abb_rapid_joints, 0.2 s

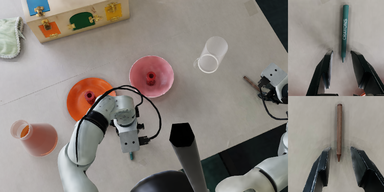R joints -37 -79 55 55 52 6 58, 244 -417 15, 40 18 -90, 41 -91 1, 30. L joints -94 20 -101 41 -4 -55 -68, 248 21 13, -25 3 -97, 15 99 -1, 30. Camera 82 30 925, 28 -10 -96, -32 -95 0
T_ROB_R: MoveAbsJ [-37.2,-79.4,54.7,55.3,51.7,6.1,57.8], vmax, fine, tool0;
T_ROB_R: g_MoveTo 30.4;
T_ROB_L: MoveAbsJ [-94.2,20.1,-101.4,41.4,-4.1,-54.7,-67.8], vmax, fine, tool0;
T_ROB_L: g_MoveTo 30.2;

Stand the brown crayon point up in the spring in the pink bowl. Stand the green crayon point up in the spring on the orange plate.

T_ROB_R: MoveAbsJ [-37.8,-78.0,55.4,56.2,50.6,6.1,58.0], vmax, fine, tool0;
T_ROB_R: g_MoveTo 0.0;
T_ROB_L: MoveAbsJ [-93.6,19.9,-101.6,41.3,-3.1,-54.8,-67.4], vmax, fine, tool0;
T_ROB_L: g_MoveTo 0.0;
